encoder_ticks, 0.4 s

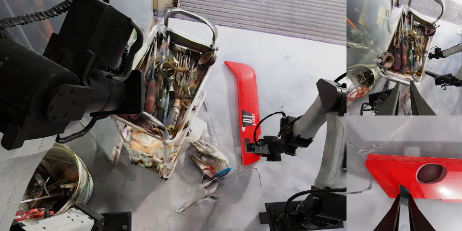R joints -16 159 53 17 -16 -104, 262 -326 23, 9 26 -96, 100 -4 8, 16. L joints -33 78 110 -91 -2 -27, 226 158 644, 44 -25 -86, -15 -97 20, 19. Camera 0 106 1044, 41 -6 -91, -6 -100 4
1869,3856,2647,2246,1871,869,16,1670,2939,3294,1012,2024,1743,19

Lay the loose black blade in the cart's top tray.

1869,3857,2647,2246,1871,869,5,1674,3143,3380,1110,1962,1815,19
